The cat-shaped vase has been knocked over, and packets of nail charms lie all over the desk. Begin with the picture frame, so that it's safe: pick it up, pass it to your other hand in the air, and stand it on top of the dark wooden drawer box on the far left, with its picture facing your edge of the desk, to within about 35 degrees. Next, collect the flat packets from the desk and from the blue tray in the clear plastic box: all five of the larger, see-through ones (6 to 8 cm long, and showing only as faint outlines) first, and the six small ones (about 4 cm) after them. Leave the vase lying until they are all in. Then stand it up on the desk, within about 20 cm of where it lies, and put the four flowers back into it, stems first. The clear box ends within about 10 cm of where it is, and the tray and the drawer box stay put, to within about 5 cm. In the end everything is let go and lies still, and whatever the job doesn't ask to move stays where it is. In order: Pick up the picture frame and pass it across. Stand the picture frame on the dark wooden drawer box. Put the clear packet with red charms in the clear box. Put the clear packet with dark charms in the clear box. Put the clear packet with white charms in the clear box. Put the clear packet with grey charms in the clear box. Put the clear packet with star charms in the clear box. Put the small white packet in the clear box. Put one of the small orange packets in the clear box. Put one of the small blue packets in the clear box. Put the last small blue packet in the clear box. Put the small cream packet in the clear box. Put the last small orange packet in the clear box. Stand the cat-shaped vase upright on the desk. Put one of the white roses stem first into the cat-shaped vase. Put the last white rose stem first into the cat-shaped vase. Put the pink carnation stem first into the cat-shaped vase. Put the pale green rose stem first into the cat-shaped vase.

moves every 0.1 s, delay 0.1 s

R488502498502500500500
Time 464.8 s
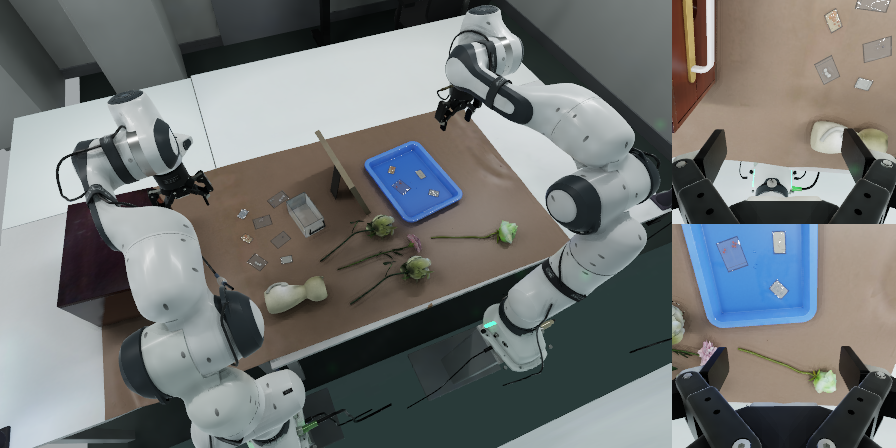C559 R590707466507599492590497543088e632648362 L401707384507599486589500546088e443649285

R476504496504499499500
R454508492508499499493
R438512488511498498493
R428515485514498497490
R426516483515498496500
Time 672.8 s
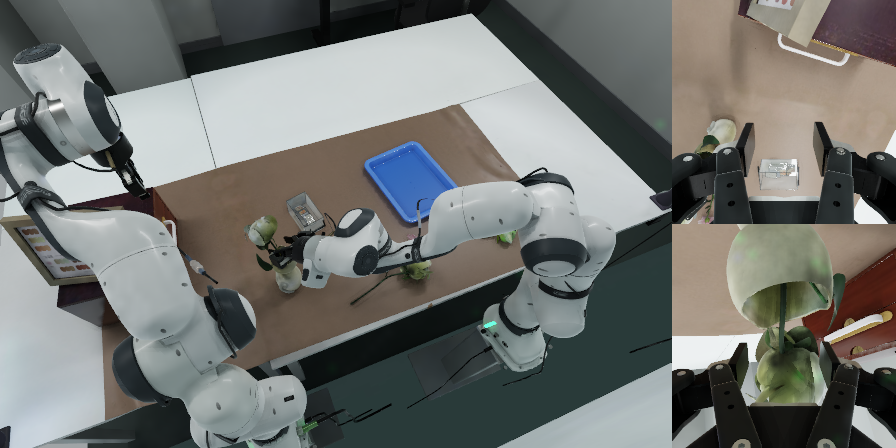C559 R455733372432561541438481424061e605654346 L384673378500600499445501584049e440649286

R545494476
R558492478498507497500
R567491482497513494500
R577494491493527488490
R583499497490537483490
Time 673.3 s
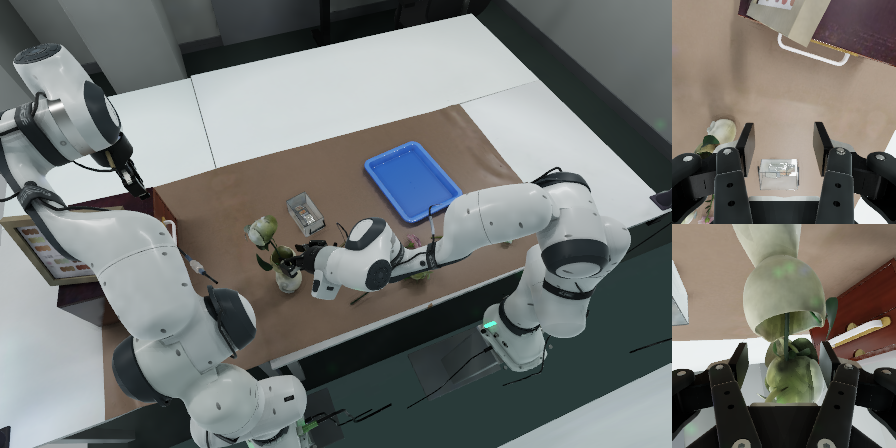C559 R463733366434561543434481427061e611651344 L384673378500600499445501584049e440649286

R586504501487543480485
R583508502485544479494
R578511505481545481491
R571512507479546483500
R566514506476548487500
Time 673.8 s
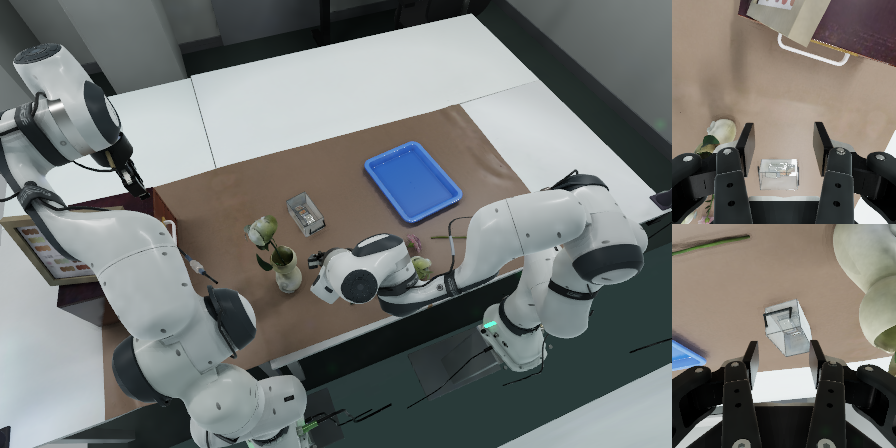C559 R495734369485580558402494482043e619648340 L384673378500600499445501584049e440649286

R562517505475548489500
R559521505473549492500
R558524505472549495500
R558525504472550498500
R559525503472550501500
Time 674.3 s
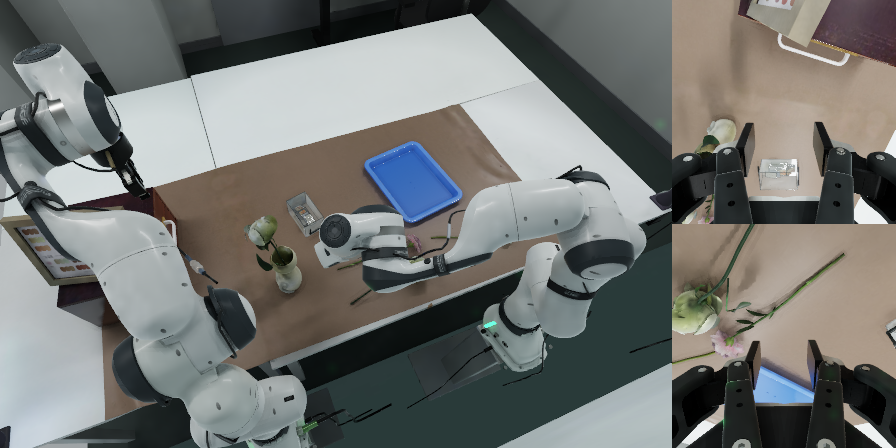C559 R519740373525592529411510544041e619648343 L384673378500600499445501584049e440649286

R561526500472550505500
R566526498473550508500
R566529492475547511500
R563533487478544513500
R548535479484531511500
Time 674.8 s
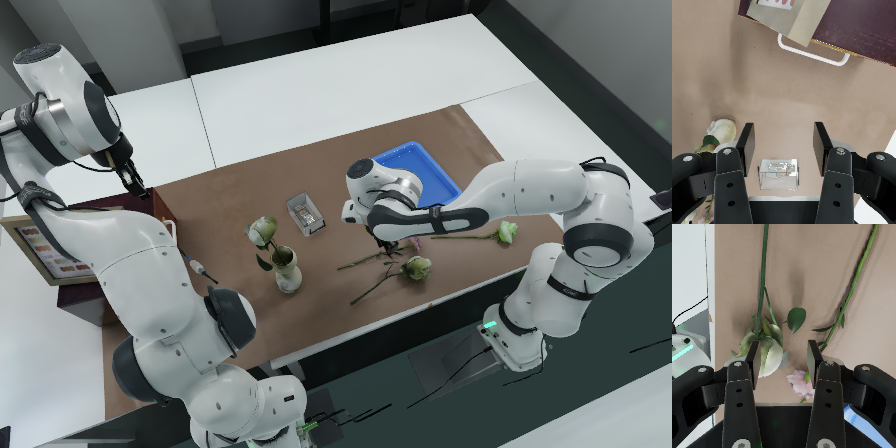C559 R539751379527595483452528583041e625646348 L384673378500600499445501584049e440649286

R534536473489520509500
R518524473494511507500
R507512477496506506500
R501502482496504506500
R499496485496503506500
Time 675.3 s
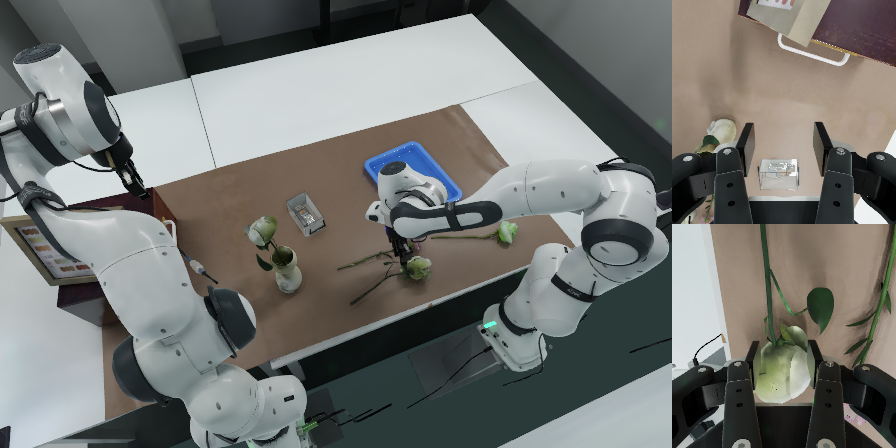C559 R550763376518594471468534589041e633645347 L384673378500600499445501584049e440649286

R499494487496503506500
R499495487497503506500
R501495489497502505500
R503497492498501504500
R503498495
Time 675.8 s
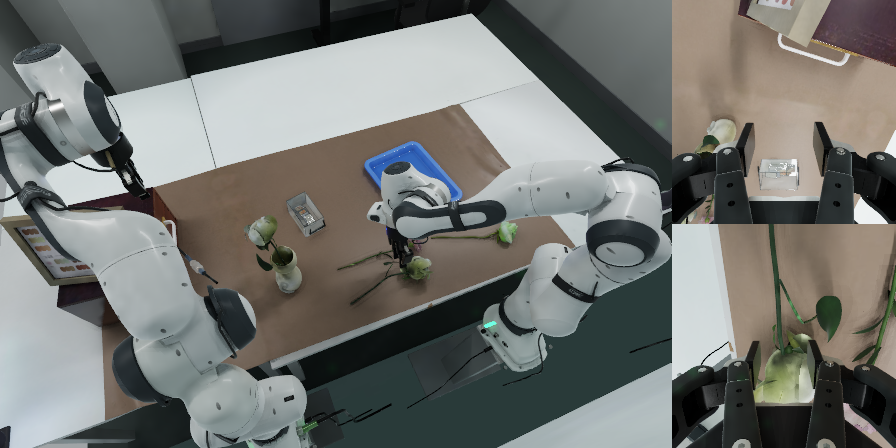C559 R549762373514594468470535589041e635645347 L384673378500600499445501584049e440649286

hold
hold
R498502502
R498502503
R498502503
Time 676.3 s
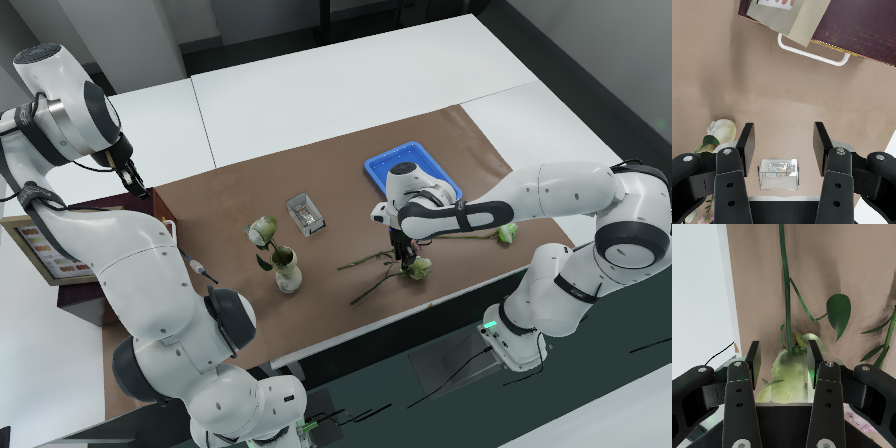C559 R550761372512594467469535589041e639644346 L384673378500600499445501584049e440649286

R498502503
R498502503
R498502503
R498502503
R498502502
R498502502
R498501502
R497500502
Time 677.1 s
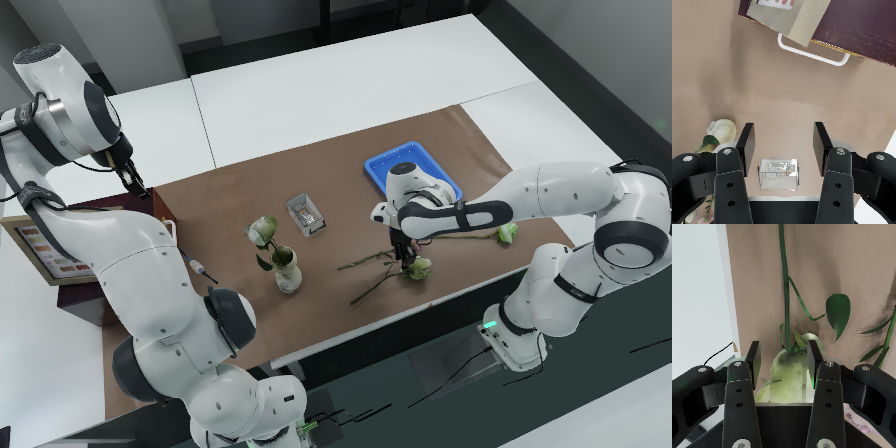C559 R550761372512594467469535588041e638644346 L384673378500600499445501584049e440649286

R497499501
R498499501
hold
hold
hold
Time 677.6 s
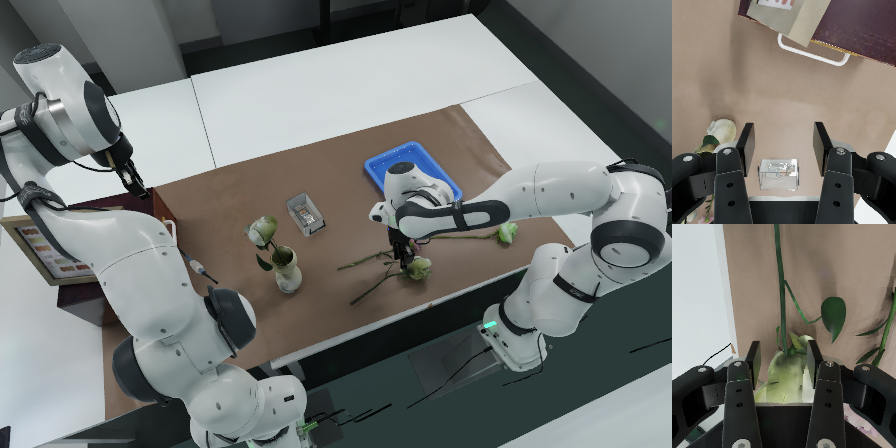C559 R549762373512594467469535588041e637645346 L384673378500600499445501584049e440649286

hold
R503511495
R504523490
R506534487
R507541484
R507538485
R506531486
R504519490
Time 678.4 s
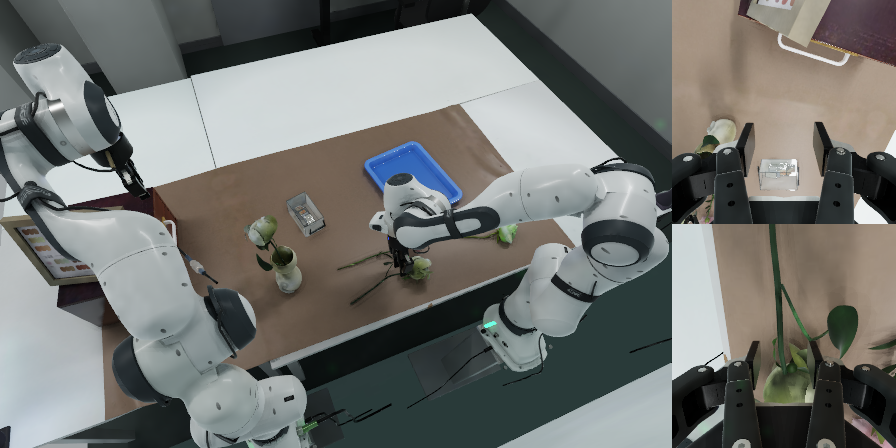C559 R551772370513593466470536588041e633645347 L384673378500600499445501584049e440649286

R503509492
R502504494
R502502494
R502502494501499501460
R502502494501499501460
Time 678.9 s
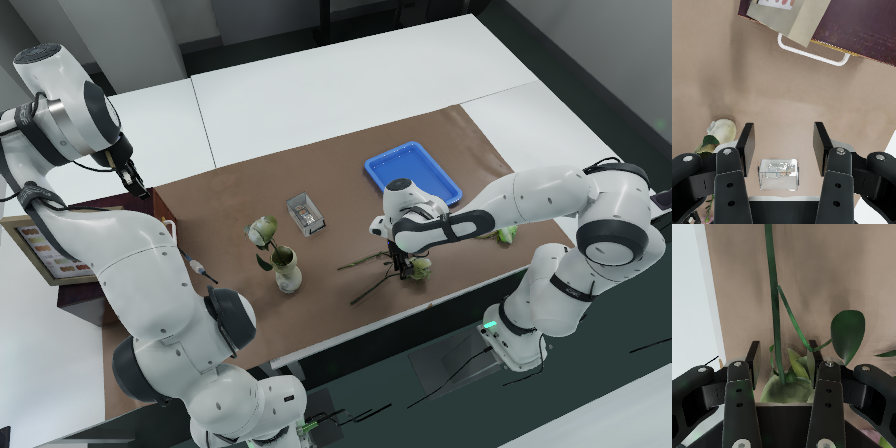C559 R551775369513593466470536588040e631645348 L384673378500600499445501584049e440649286

R502501494501500501461
R502500495501500501479
R502499497501500501495
R502498497
R502497498
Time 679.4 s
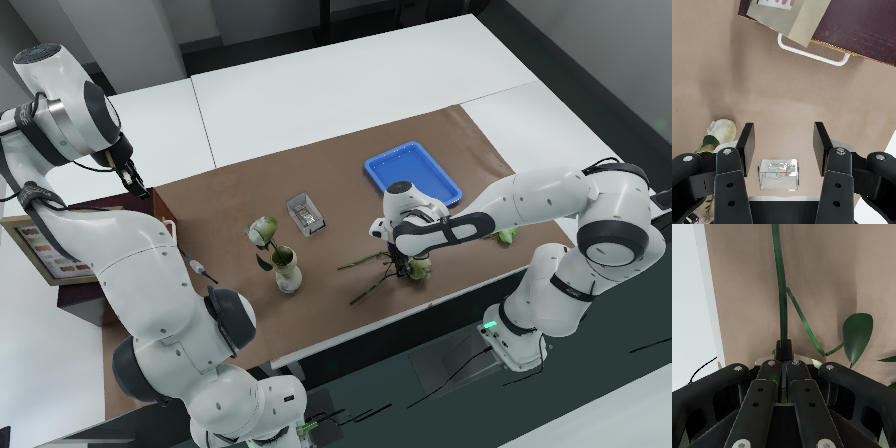C559 R551776368513594467469535588002e631645347 L384673378500600499445501584049e440649286

R502497498
R502497499
R501498500
R500498501
hold
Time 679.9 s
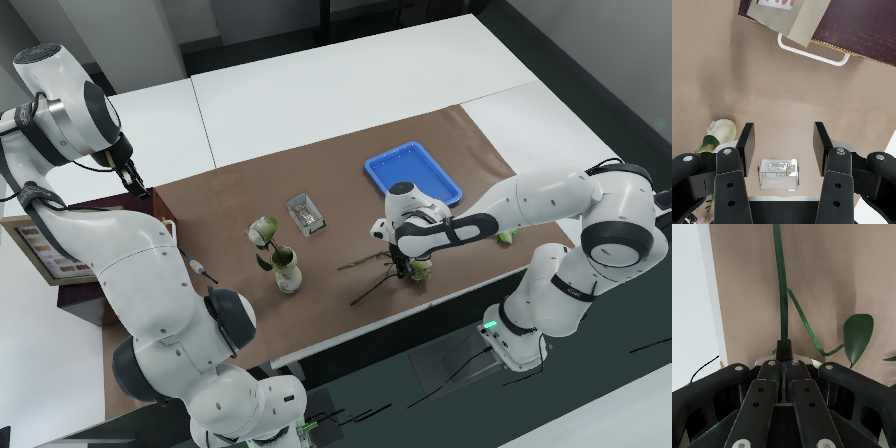C559 R552776367512594467468535588002e633645347 L384673378500600499445501584049e440649286

hold
R500486502
R499473502
R496455502500504498499
R494440502501507496499
R483428505502516492499
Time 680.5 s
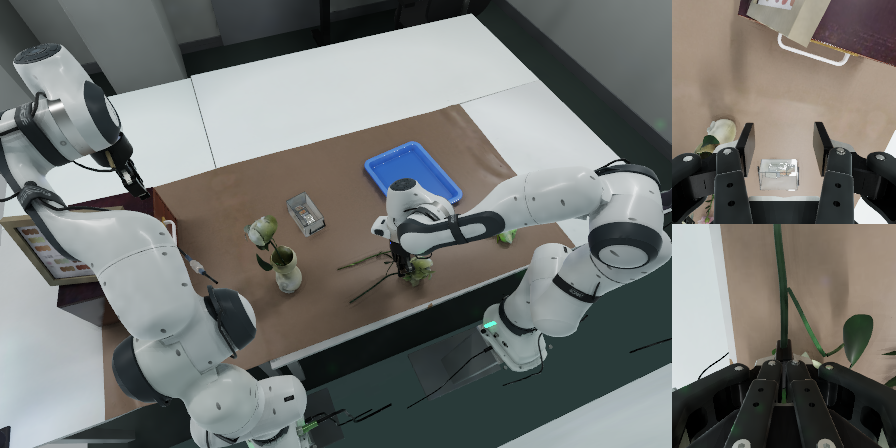C559 R551769366511594466470535589002e636645346 L384673378500600499445501584049e440649286

R475423508503523488499
R466421511504530483499
R461424514505534480499
R455427515504538478499
R450432517502540477499
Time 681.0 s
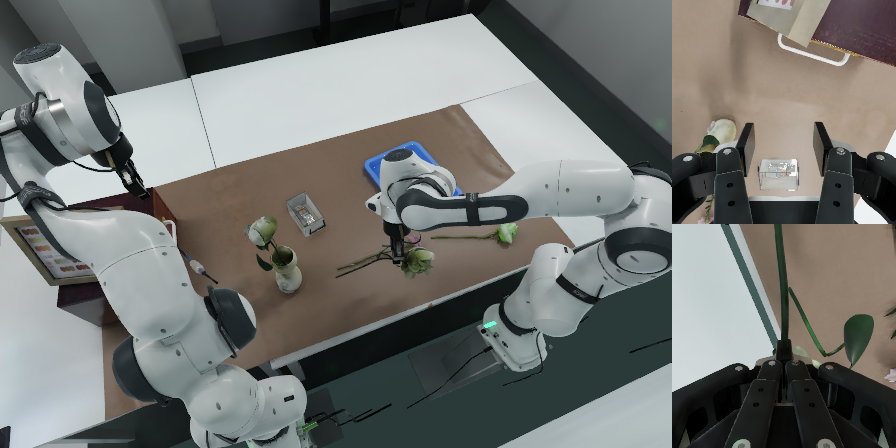C559 R541739364510593464507535593002e640644344 L384673378500600499445501584049e440649286

R445439517499542476499
R440444517495543476499
R436449516491544476499
R434452516489545477499
R434456516487545478499
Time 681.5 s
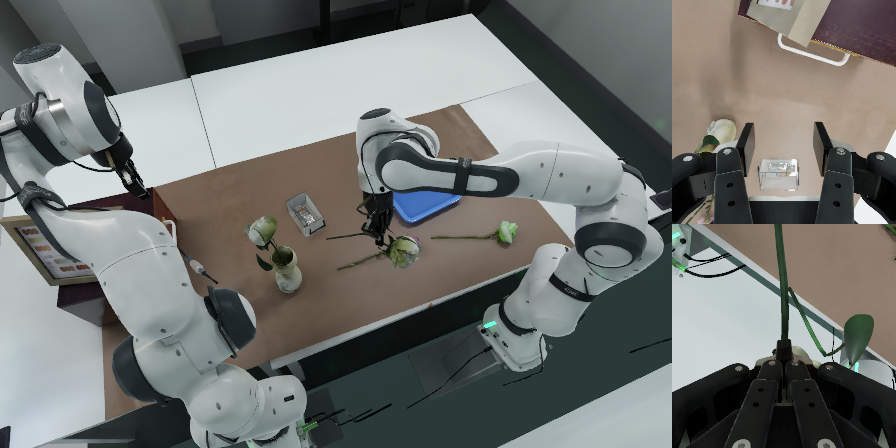C559 R525712365510589456564528572002e628646348 L384673378500600499445501584049e440649286

R435459516486544479499
R437463516484544482499
R438466516483544484499
R440470515482544486499
R441473514481544488499
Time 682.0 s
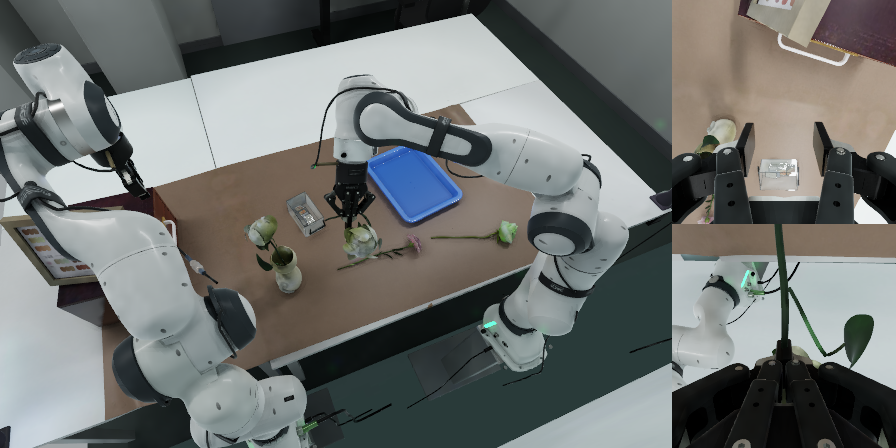C559 R505696365497579439595521523002e613651355 L384673378500600499445501584049e440649286

R440478514480544491499
R440482513480545493499
R441488512479545496499
R445493509479545498499
R450497504479545500499
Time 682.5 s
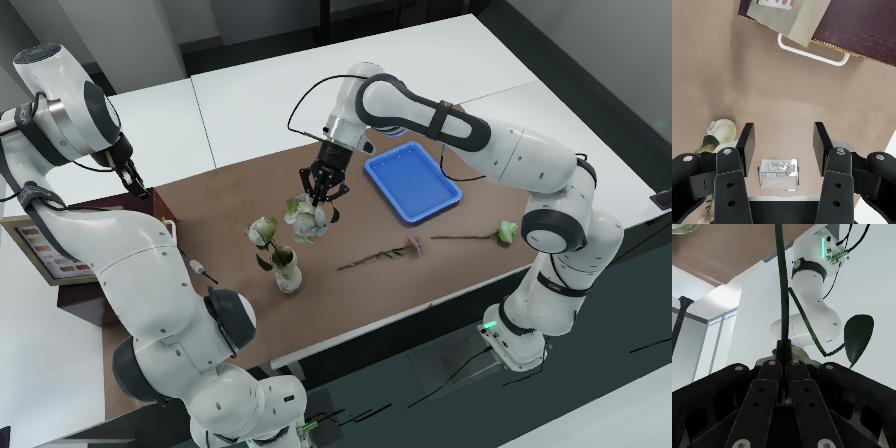C559 R480682369459562432589510456002e612652356 L384673378500600499445501584049e440649286

R454498500479545501499
R465500498482538501499
R474503497485531501499
R487506498491519500499
R495508501495510499499
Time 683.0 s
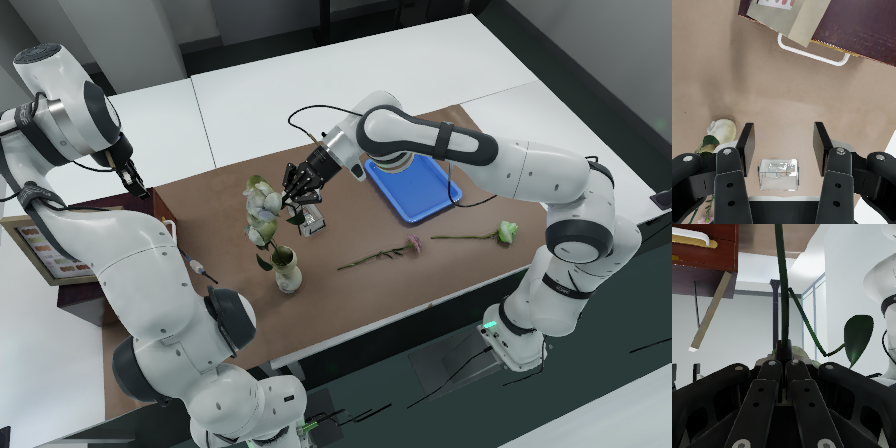C559 R463678370427546450556498417002e618649350 L384673378500600499445501584049e440649286

R499508502497504499499
R499507503
R499507503
R499507502
R499506502
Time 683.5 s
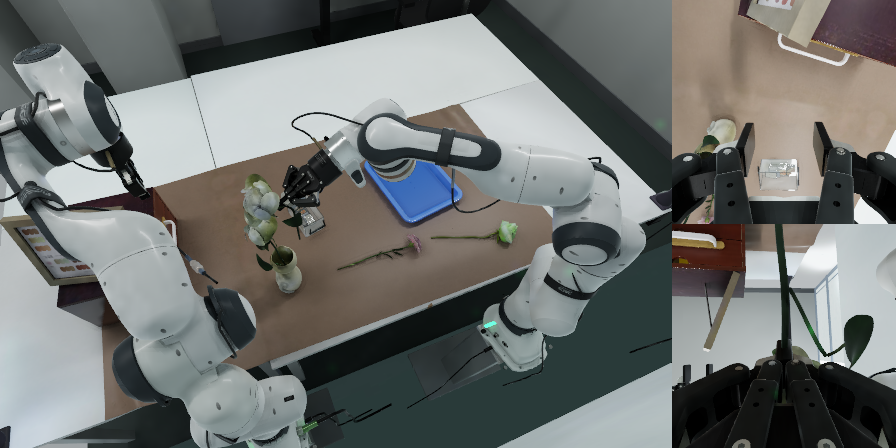C559 R462679369424544453551495414002e620648349 L384673378500600499445501584049e440649286

R498504502
R498502502
R498501502
R498501501
R498501501
R498501501
R498501501
R498501501
R498501501
R498501501
R498501501
R498500500
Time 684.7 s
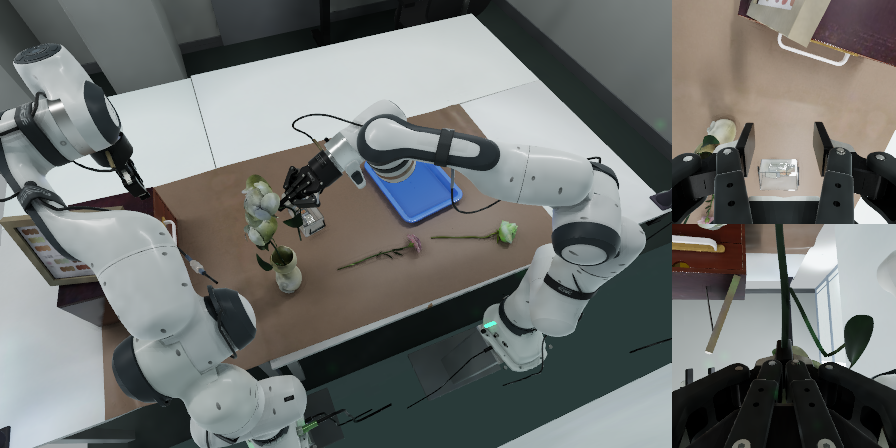C559 R463680370424545453550494414001e620648349 L384673378500600499445501584049e440649286

hold
R498499500
R498498500
R498498500
R488502494
R478506488502499501499
R467512481503498501499
R459517478504498502499
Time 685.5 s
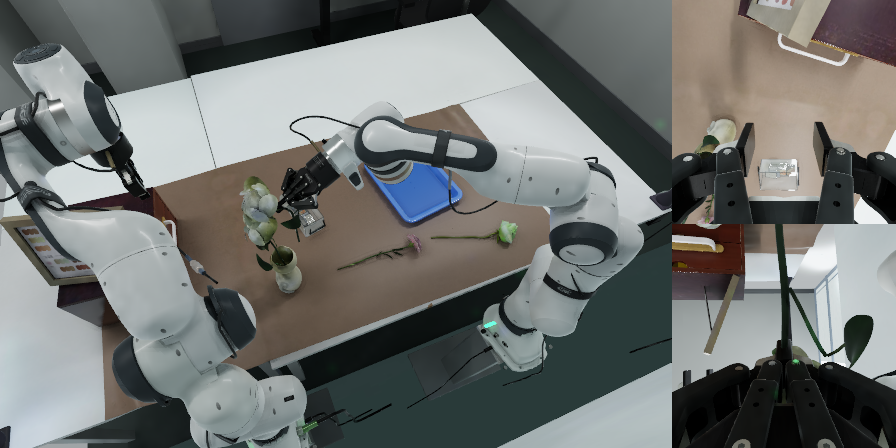C559 R460681368424545453550494414001e618649349 L384673378500600499445501584049e440649286

R463525481504499502499
R470530485503499502499
R481534492
R490535496
R496535498
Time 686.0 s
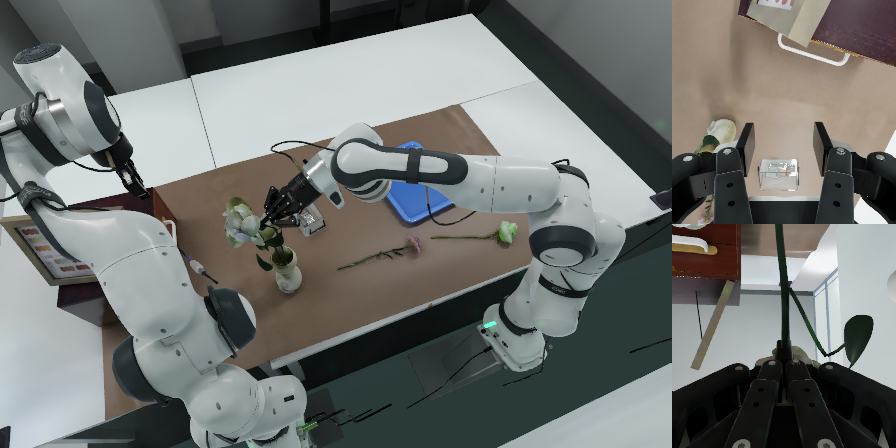C559 R450692362424545452552497415001e609652350 L384673378500600499445501584049e440649286

R500537497
R503539496
R505541495
R506544496
R506543496
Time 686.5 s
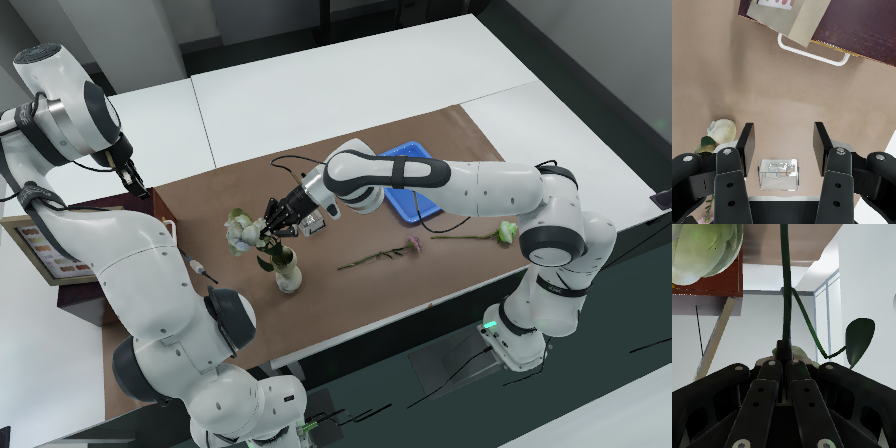C559 R448705363424544452552497415002e605654351 L384673378500600499445501584049e440649286

R506541497
R506540498
R508537499501500501499
R509536500500500502499
R510534501500500502499
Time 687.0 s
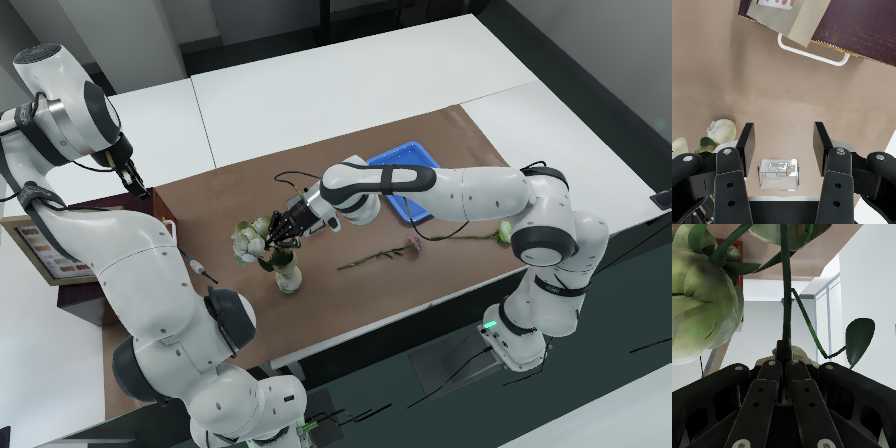C559 R449720363424543452552497415002e602656352 L384673378500600499445501584049e440649286

R511534501499500503499
R511532500
R512531499499500503499
R510521497
R509511495
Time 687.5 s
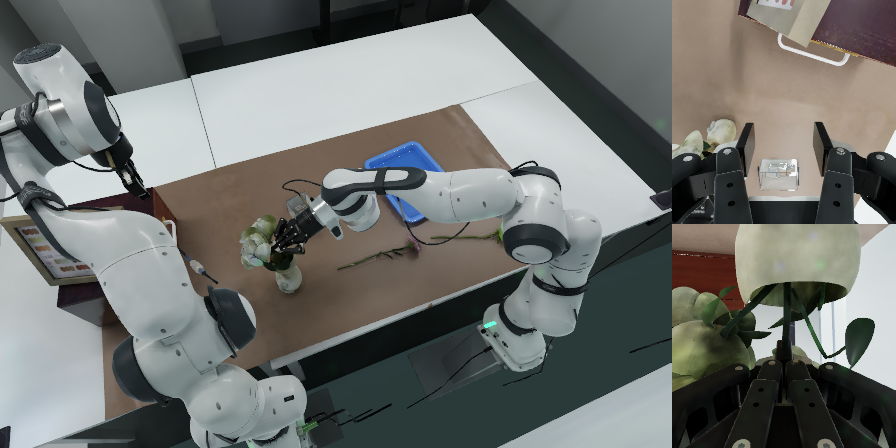C559 R450732365421540453550497413001e600658354 L384673378500600499445501584049e440649286

R507503494
R507499493
R507499493
R507499494
R507499494
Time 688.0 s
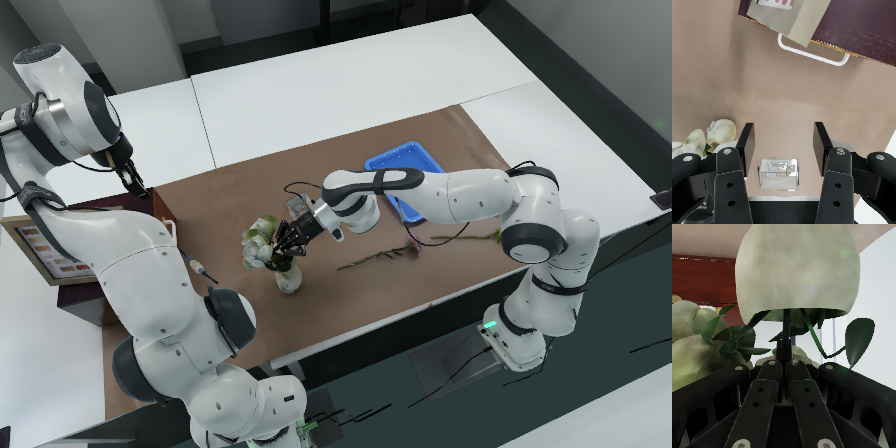C559 R450734365421539453550497414001e599658355 L384673378500600499445501584049e440649286

R507499496
R506498497
R505497498
R504496499
R503497500
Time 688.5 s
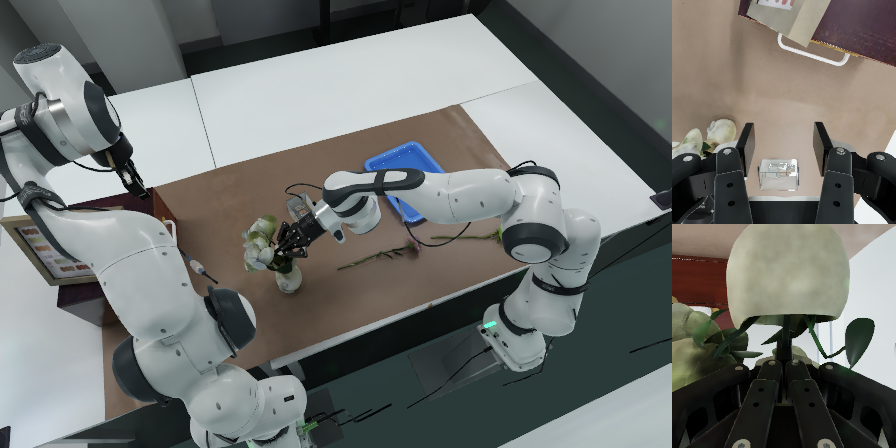C559 R452734364421539452551498414001e600658355 L384673378500600499445501584049e440649286

R502498500
hold
hold
R499502501
R499502501
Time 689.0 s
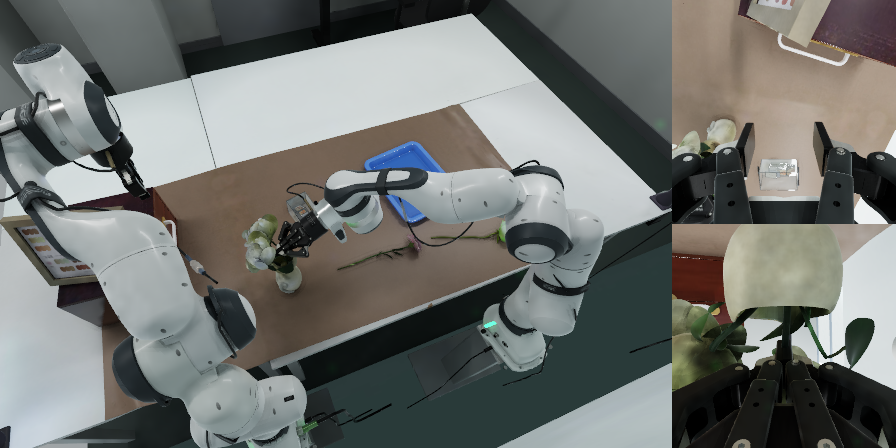C559 R453733364421539452551498414001e601657354 L384673378500600499445501584049e440649286

R498501501
R498501501
R498501501
R498501501
R498501500
R498501500500500500540
R498501500500500500540
R498501500500500500540
R498501500500500500533
R498501500500500500520
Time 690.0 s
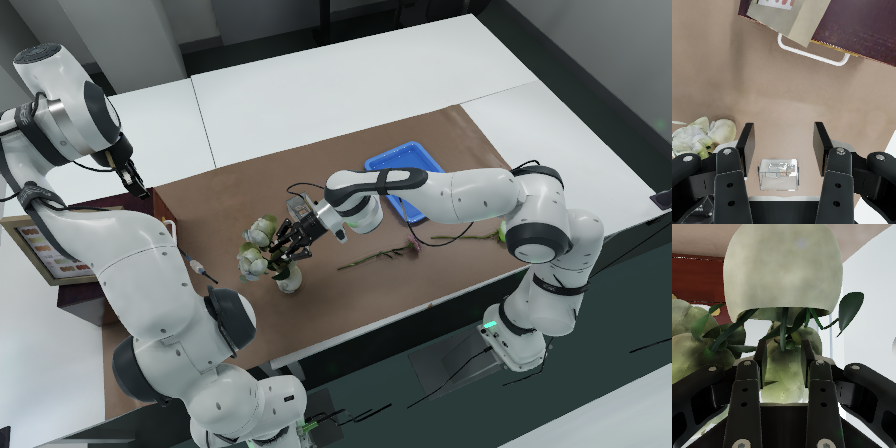C559 R453733364421539452551498414037e601657354 L384673378500600499445501584049e440649286

R498501500500500500507
R498501500
R498501500
R498501500
R498501500
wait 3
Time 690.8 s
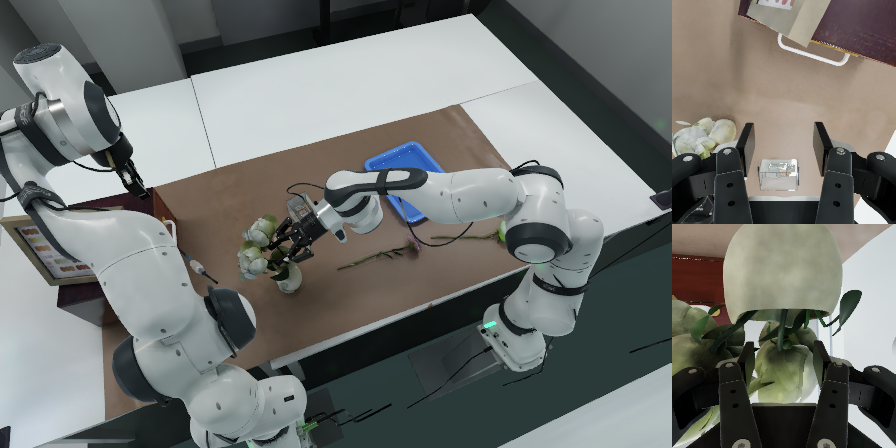C559 R453733364421539452551498414050e601657354 L384673378500600499445501584049e440649286

R508499507
R519497513
R531496519
R542496523
R553496522501499498500
R559495519502500496500
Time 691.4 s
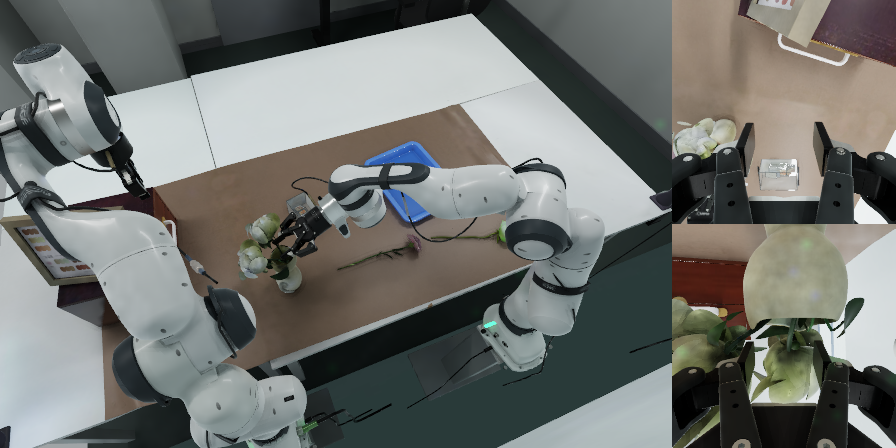C559 R456734370421538452551497414050e603656356 L384673378500600499445501584049e440649286

R573498516506501490495
R584502512509502485495
R596506511511504479492
R603508511512507476500
R607511512512509474495
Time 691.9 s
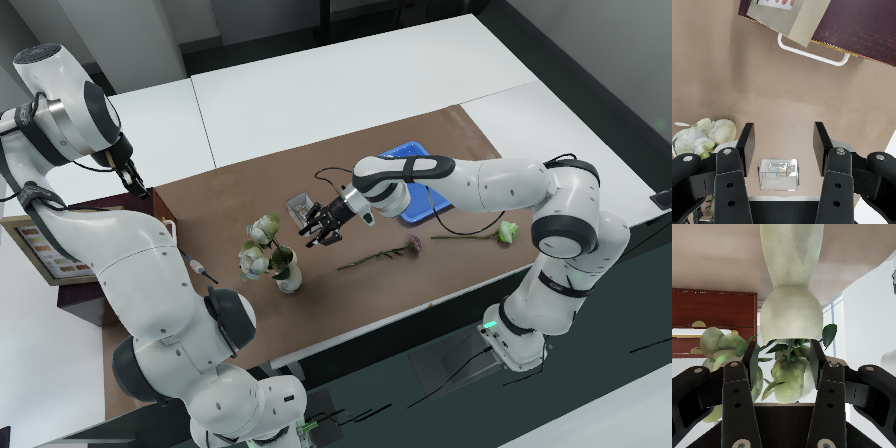C559 R477736379425551457548498413044e615650353 L384673378500600499445501584049e440649286

R608513512512509474500
R607518513511509475500
R606521515511510475500
R604524516511510475500
R601526515511510475500
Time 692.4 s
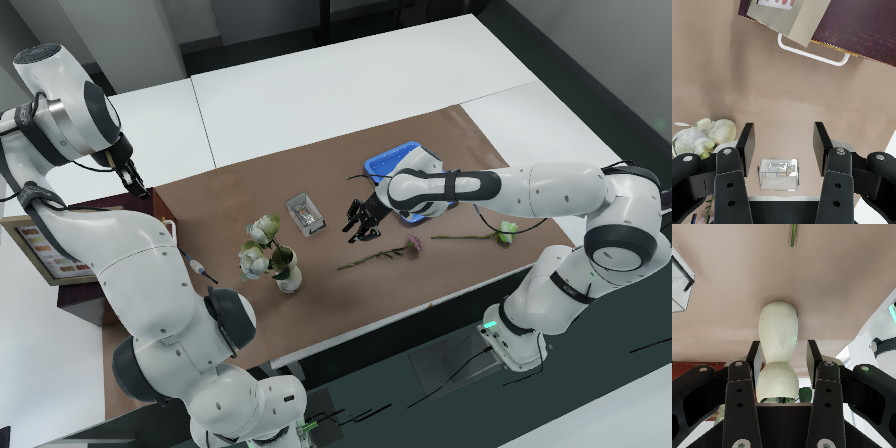C559 R509743386443577472540497408040e635645344 L384673378500600499445501584049e440649286

R599528514511510475500
R598529513510509475500
R588535511509509477500
R578540509508508480500
R553541504507506486500
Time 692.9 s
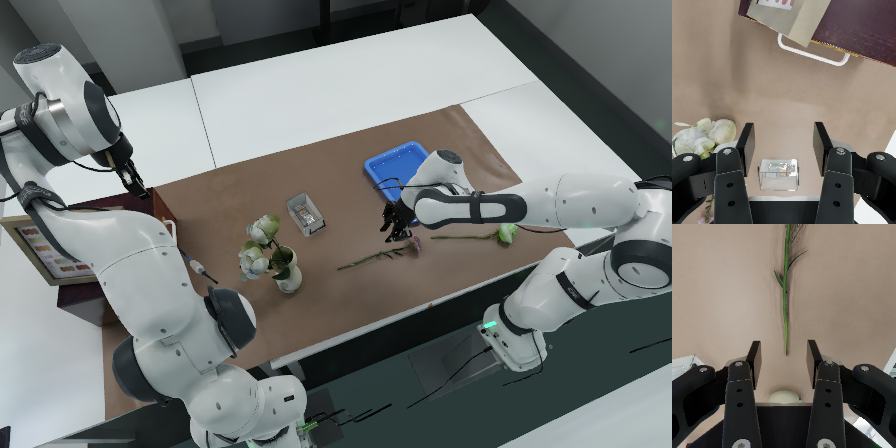C559 R539756393466593486531497405040e645644336 L384673378500600499445501584049e440649286

R532540501506505491500
R518526501505503495500
R511516502504503496500
R508508504503502497500
R507504505503502497500
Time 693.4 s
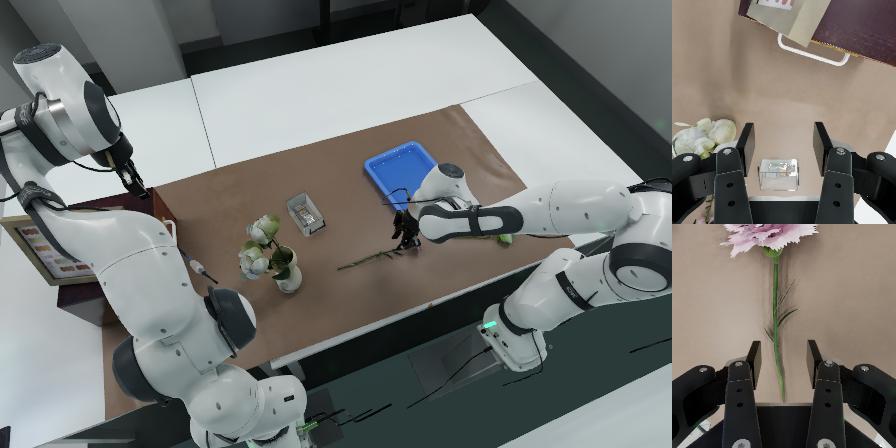C559 R548766393474596489528497404040e644644334 L384673378500600499445501584049e440649286

R507503506503502498500
R507503506503502498500
R507503505503502498500
R506502503502502498500
R504501501
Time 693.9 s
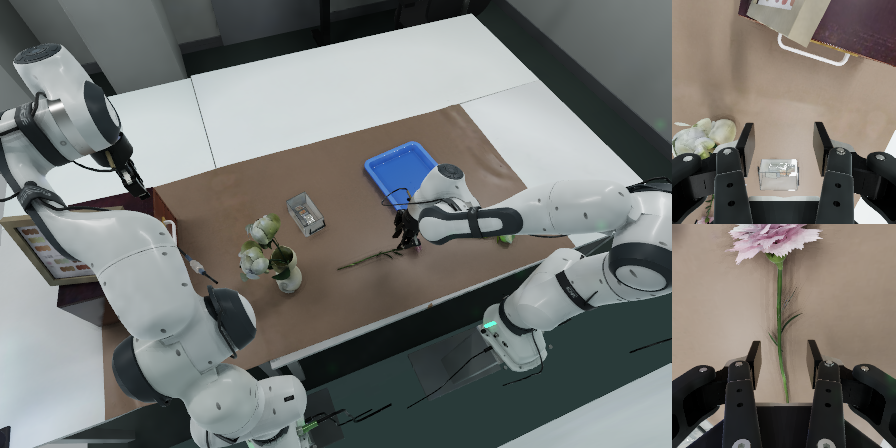C559 R549767394475596491527498404040e644644335 L384673378500600499445501584049e440649286

R503500500
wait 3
R500498499
R500498499
R500498499
R500498500
R501498500
R501498500
R498508499
R495518498
R492531497
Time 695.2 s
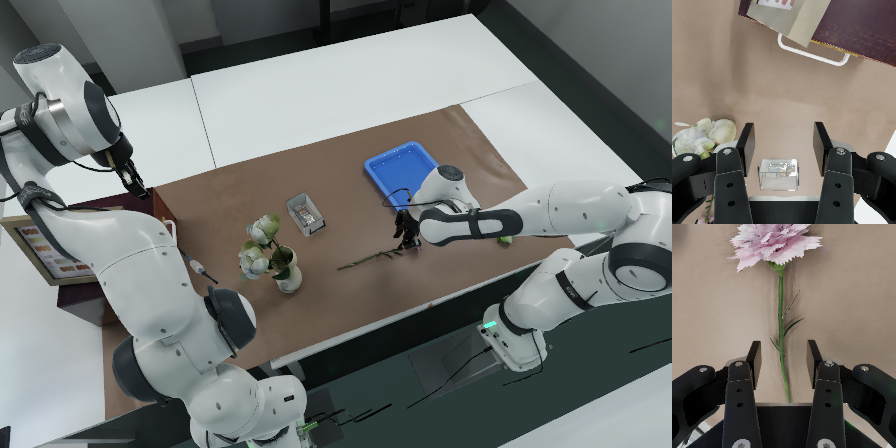C559 R549768394476597493525499403040e643644335 L384673378500600499445501584049e440649286

R488543495
R486546495
R484544494497499501500
R484537495496499501500
R485530496497498501500
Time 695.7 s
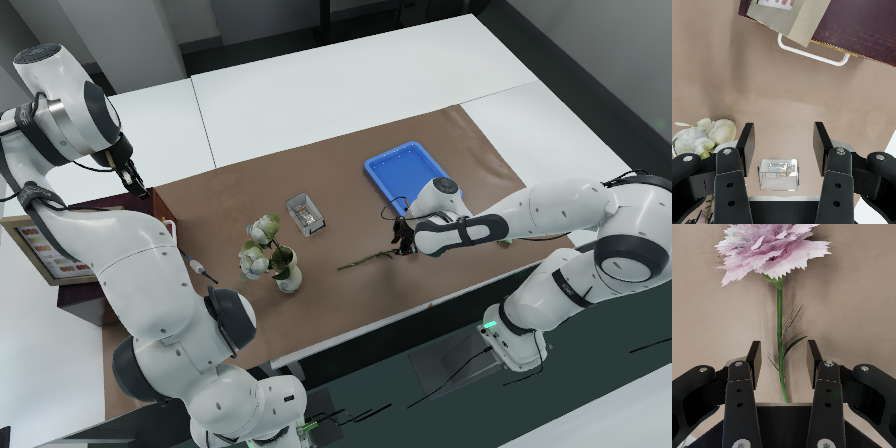C559 R549778394476597496525502403040e637644339 L384673378500600499445501584049e440649286

R487521497497498501500
R487513497497498502500
R487508498497499502500
R487506498497499502500
R487506498497499502500
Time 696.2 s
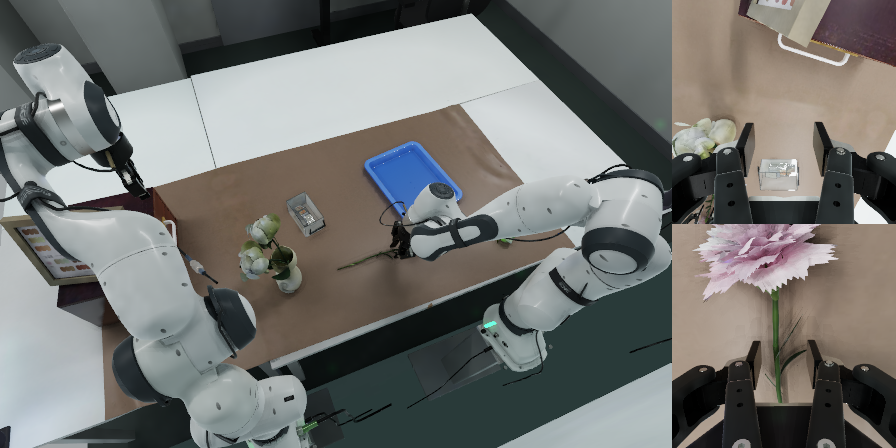C559 R549783393477597495525501403040e633645343 L384673378500600499445501584049e440649286

R487507498497499502500
R488507499497498502460
R492507500498499501460
R496505502499499500462
R499503502500500500479
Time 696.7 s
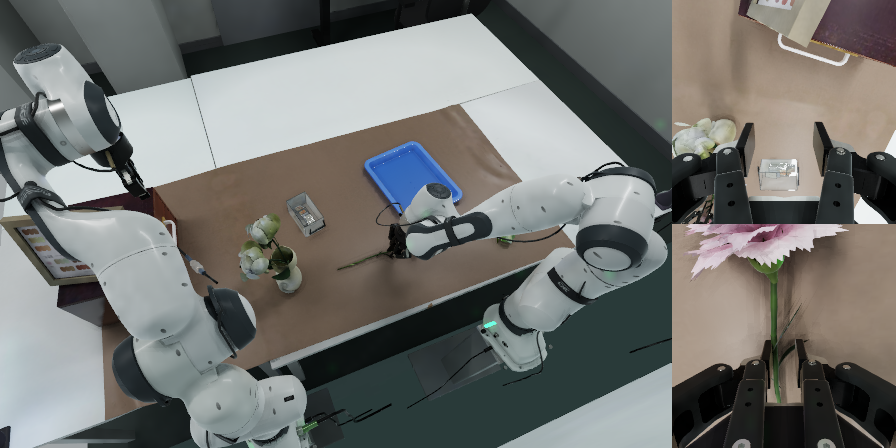C559 R545784392476597493526499403013e631645345 L384673378500600499445501584049e440649286

hold
R502498500
R502498499
R502498499
R502498499
R502498499
R503498499
R503498499
R502485499
R502472499
R500453498501498499499
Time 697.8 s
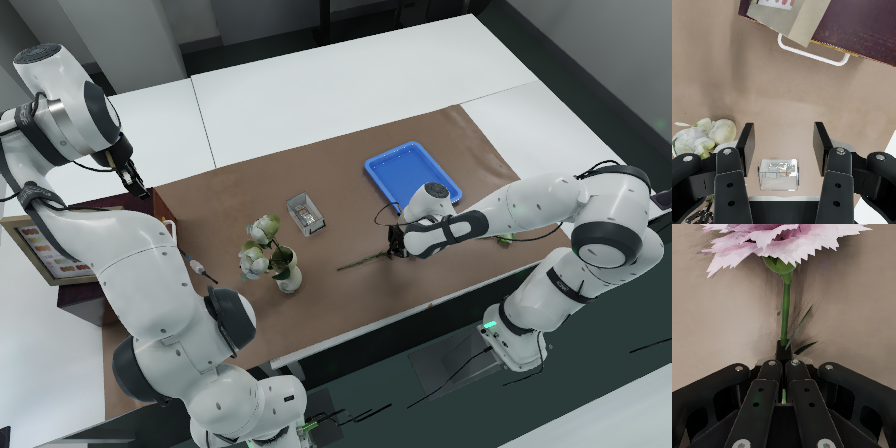C559 R544784393475597493526499403001e630645345 L384673378500600499445501584049e440649286

R498438497502495497499
R492423496505488493499
R488416495508483489499
R482413494511477485499
R478414495514474483499
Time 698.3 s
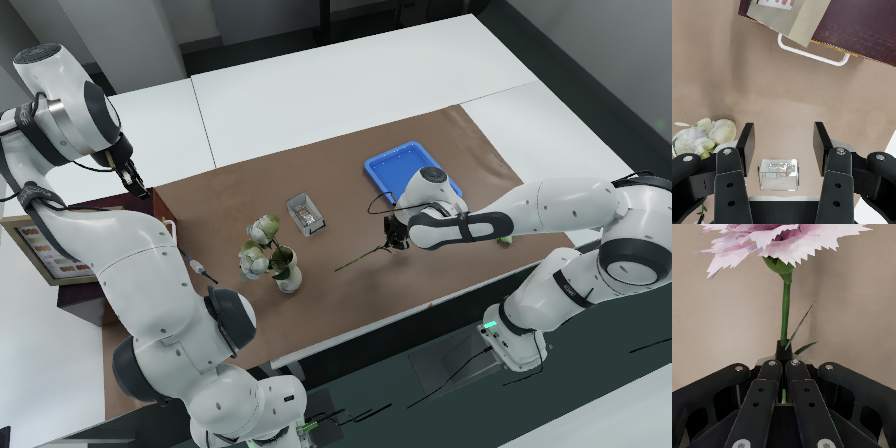C559 R539763390480598492542501409001e639644337 L384673378500600499445501584049e440649286

R475417496516472481499
R472420499517471481499
R469422500519468482499
R463424501521465483499
R458429501523463485499
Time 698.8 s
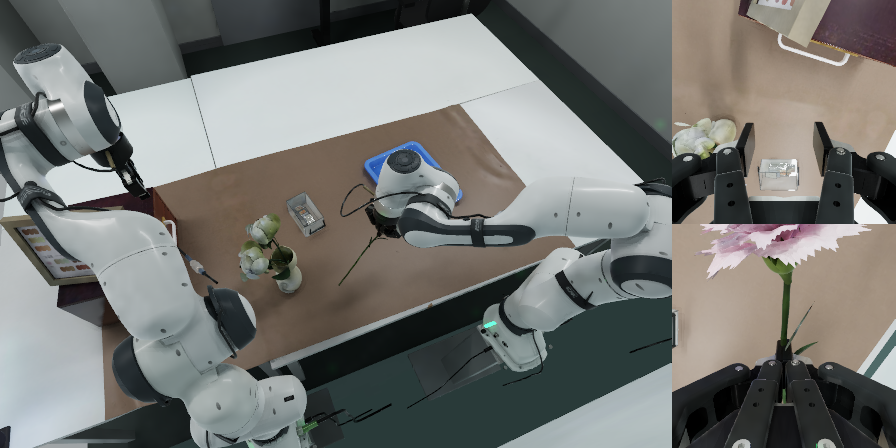C559 R529731383498600508575507435001e640645333 L384673378500600499445501584049e440649286

R454433501525462486499
R451437500527461488499
R451439500528461491499
R451442499528461495499
R452444499529461498499
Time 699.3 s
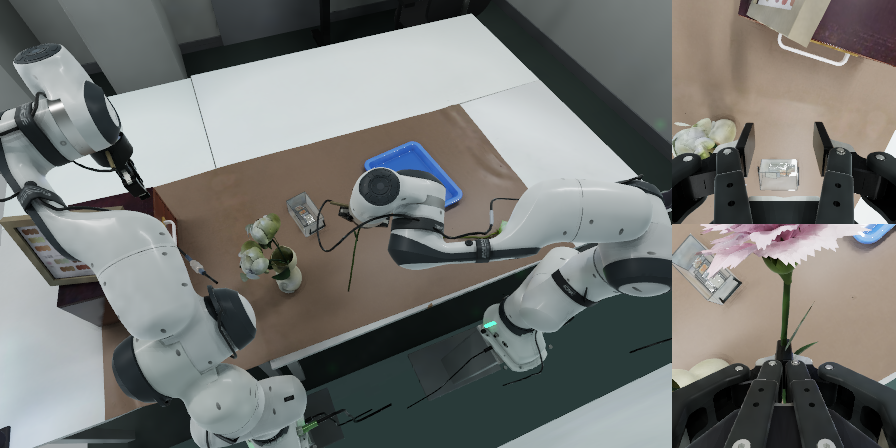C559 R513707378496592538598511486001e635645334 L384673378500600499445501584049e440649286

R451448499529461502499
R452451498529461506499
R455456497529461510499
R460460496529461513499
R466466495528461515499
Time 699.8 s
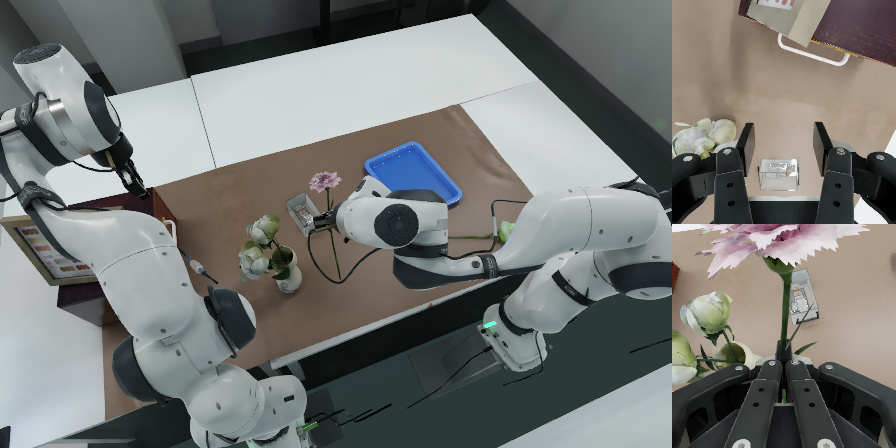C559 R490689372462575554589515543001e635645333 L384673378500600499445501584049e440649286

R470471494526462517499
R472476493524462519499
R471481491522462520499
R476488494518468517499
R479493496513474513499
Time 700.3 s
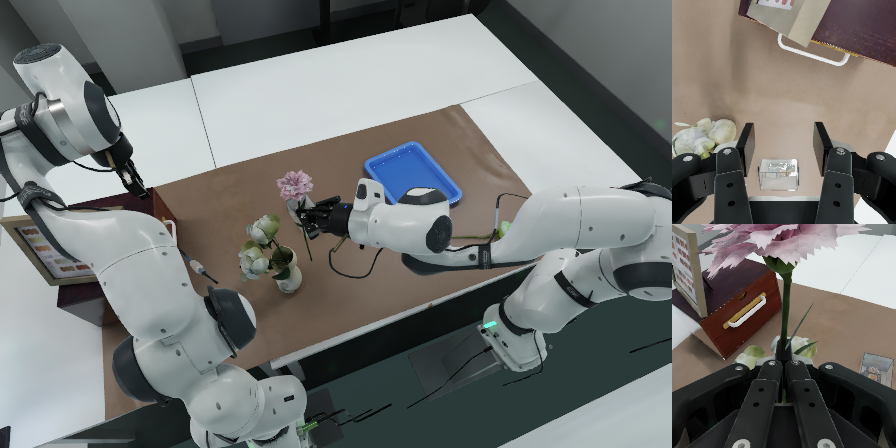C559 R474678366419544539550514586001e638645332 L384673378500600499445501584049e440649286

R485499500507485508499
R488501501503492504499
R490498502500498502499
R492496501
R493496502
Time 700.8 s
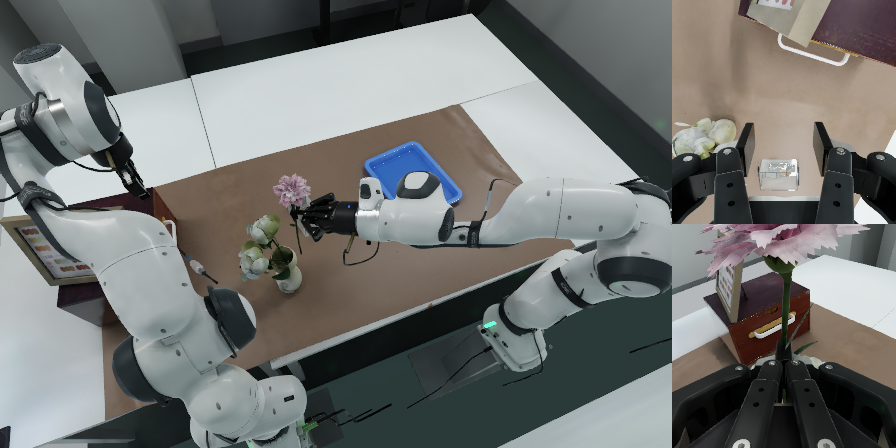C559 R472678365410534527532509594001e634645333 L384673378500600499445501584049e440649286

R494497503
R494499505
R495500506
R497501505
R498501503
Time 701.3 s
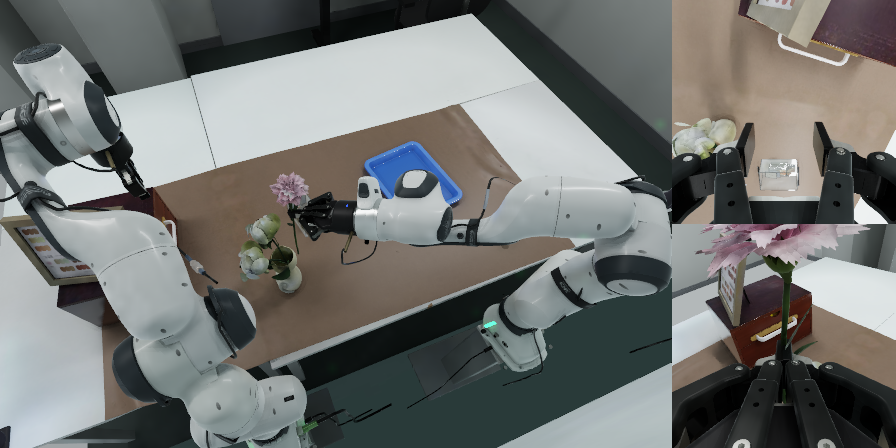C559 R470677365410533527532511594001e634645334 L384673378500600499445501584049e440649286

hold
hold
R502500499
R502500499
R502500500
